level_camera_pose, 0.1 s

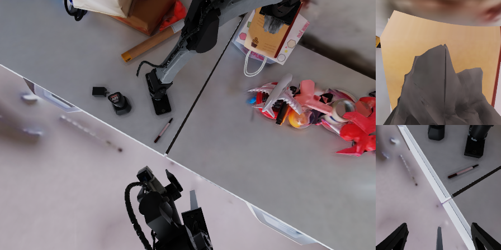R -102 633 -73, -33 77 55, 86 0 52, 81. L 319 604 514, 21 87 44, 90 0 -43, 68. Camera 812, 0 99 17, 100 0 0
R474658232467577555586500552081 L580651378521587544590500457068

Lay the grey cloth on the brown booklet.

R474658232467577555586500552082 L581651379523586546590499456064
